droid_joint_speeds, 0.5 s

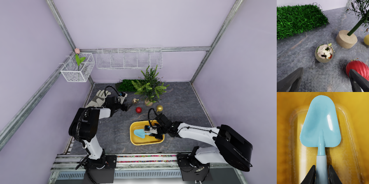R joints 46 84 34 -10 -23 -35, 168 -34 30, 4 60 -80, 100 -6 0, 20. L joints -7 106 47 25 38 11, 422 141 77, 56 -70 -44, -70 -68 19, 79. Camera -52 56 791, 64 -1 -77, -2 -100 0

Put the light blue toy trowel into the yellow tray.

[-0.02, 0.05, -0.03, 0.08, -0.03, -0.03, 0.43, 0.00, 0.00, 0.00, 0.00, 0.00, 0.00, 0.15]
